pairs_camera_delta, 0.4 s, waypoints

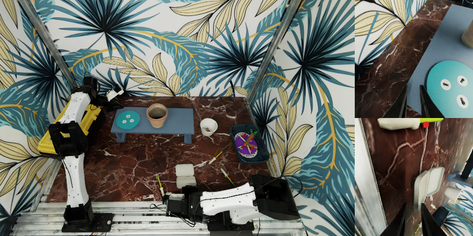R 49 337 807, -5 -2 100, -5 -100 -2, 27. L -319 -72 976, 64 15 76, 48 70 -54, 21. Camera 882, 2 -62 -78

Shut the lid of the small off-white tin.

R: position x=-1 y=-6 z=-1 rotation rx=+2.4 ry=+0.0 rz=+1.1 grip=+1 | L: position x=+0 y=+0 z=+0 rotation rx=+0.0 ry=+0.1 rz=+0.0 grip=-1
